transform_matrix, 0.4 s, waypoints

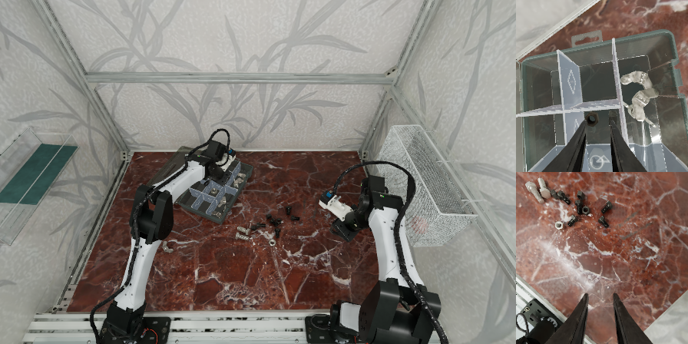R 258 -310 154, 27 27 -93, 69 -72 -1, 31. L 554 85 45, 48 -17 -86, -52 -84 -13, 28. Camera -118 -62 888, 64 0 -77, 0 -100 0
right matrix: 0.668 0.694 0.267 0.258 0.642 -0.720 0.265 -0.310 0.376 -0.006 -0.927 0.154; gripper: 0.031
left matrix: 0.706 -0.523 0.477 0.554 -0.512 -0.843 -0.166 0.085 0.489 -0.127 -0.863 0.045; gripper: 0.028

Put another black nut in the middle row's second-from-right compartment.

right matrix: 0.667 0.695 0.268 0.259 0.643 -0.719 0.266 -0.311 0.377 -0.005 -0.926 0.153
left matrix: 0.714 -0.587 0.381 0.536 -0.574 -0.803 -0.161 0.092 0.401 -0.104 -0.910 0.058; gripper: 0.027
